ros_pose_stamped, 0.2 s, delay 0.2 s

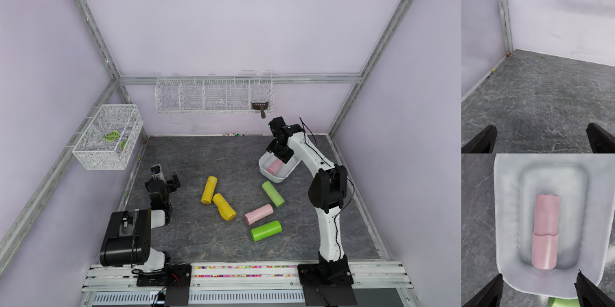R 487 -180 134, 32 -9 -94, -63 -77 -14, 67. L 385 363 113, 93 22 -29, 25 -97 8, 92. Camera -118 58 896, 63 -1 -78, -1 -100 0
right_pose: {position: {x: 0.4867, y: -0.1803, z: 0.1343}, orientation: {x: -0.925, y: 0.342, z: -0.167, w: 0.013}}
right_gripper: {position: 0.0675}
left_pose: {position: {x: 0.3852, y: 0.3633, z: 0.1126}, orientation: {x: -0.793, y: -0.124, z: -0.595, w: 0.045}}
left_gripper: {position: 0.0920}

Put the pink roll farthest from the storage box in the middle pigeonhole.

right_pose: {position: {x: 0.4809, y: -0.1739, z: 0.1276}, orientation: {x: -0.923, y: 0.363, z: -0.127, w: -0.012}}
right_gripper: {position: 0.0681}
